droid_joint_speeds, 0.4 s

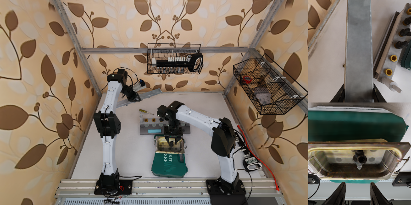R joints 47 117 105 -88 -12 49, 212 -23 135, -27 2 -96, -4 -100 0, 40. L joints -4 132 144 -85 30 56, 482 186 223, 22 -52 -82, -91 -42 3, 38. Camera -144 71 879, 67 1 -75, 0 -100 -1

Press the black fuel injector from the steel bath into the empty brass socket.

[-0.09, 0.12, -0.05, 0.11, -0.04, -0.08, 0.60, 0.00, 0.00, 0.00, 0.00, 0.00, 0.00, 1.00]
